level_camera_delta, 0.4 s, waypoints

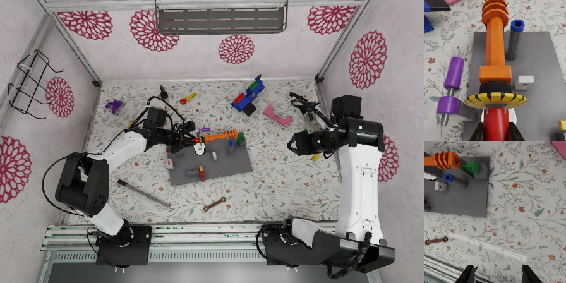R 257 636 298, -30 89 34, 94 22 25, 38. L -89 791 388, 78 61 16, 19 1 -98, 21. Camera 905, -1 90 44, 100 2 0

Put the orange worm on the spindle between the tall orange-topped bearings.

R500500500500500500501 L506500501500499500479
